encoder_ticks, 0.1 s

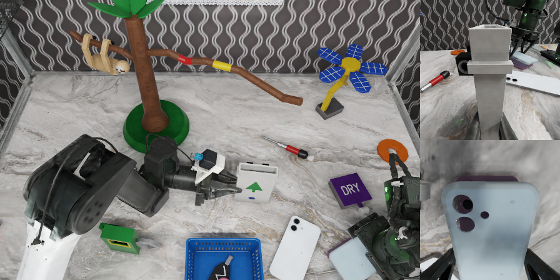R joints -6 64 31 -46 2 55, 187 -331 38, 17 -6 -98, -87 -49 -13, 77. L joints -30 135 60 66 67 9, 329 -62 59, -12 -99 -8, -99 12 0, 20. Camera 0 4 714, 57 0 -82, 0 -100 1
1982,2781,2402,1524,2072,2672,77,1710,3589,2732,2803,2805,2153,20

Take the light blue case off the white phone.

1979,2785,2401,1529,2068,2667,36,1710,3589,2732,2803,2805,2153,0
